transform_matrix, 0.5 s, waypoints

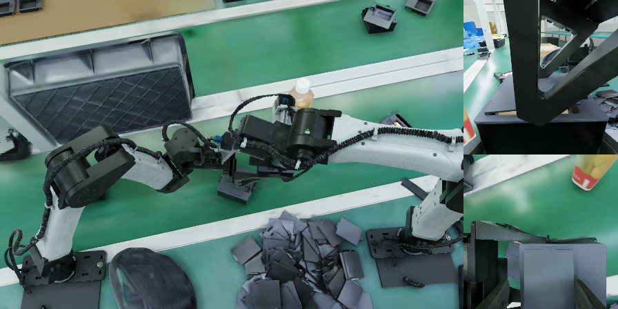R 189 -87 180, 46 9 -88, -13 -98 -17, 59. L 191 -74 130, -14 -99 4, -99 14 -3, 83. Camera -148 7 884, 43 -1 -90, -7 -100 -2
right matrix: 0.879 -0.131 0.458 0.189 -0.192 -0.977 0.089 -0.087 0.436 -0.166 -0.885 0.180; gripper: 0.059
left matrix: -0.024 -0.990 -0.139 0.191 0.040 0.138 -0.990 -0.074 0.999 -0.029 0.037 0.130; gripper: 0.083

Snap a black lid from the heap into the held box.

right matrix: 0.899 -0.128 0.419 0.182 -0.173 -0.982 0.071 -0.096 0.403 -0.136 -0.905 0.178; gripper: 0.060
left matrix: 0.013 -0.989 -0.146 0.190 -0.013 0.146 -0.989 -0.074 1.000 0.015 -0.011 0.118; gripper: 0.060
